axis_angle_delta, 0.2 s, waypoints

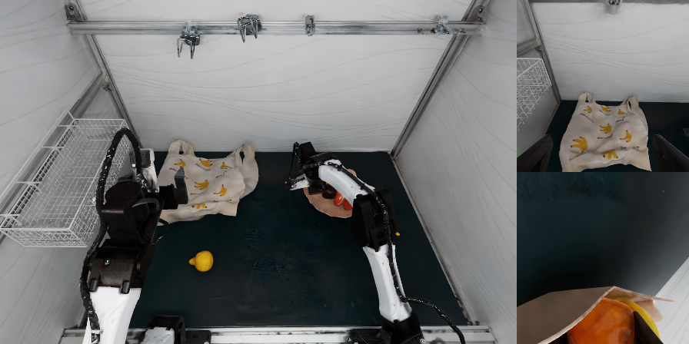R 525 -167 64, 39 -27 -88, 92 10 38, 54. L 293 296 408, 99 1 -17, 1 -100 0, 93. Camera -128 74 902, 65 -1 -76, -1 -100 1

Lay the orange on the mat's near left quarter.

right position: -4.1 3.6 5.5; rotation: 0.99 0.12 0.07 4.8; gripper: 4.7
left position: 0.0 0.0 0.0; rotation: -0.06 0.98 -0.17 0.1
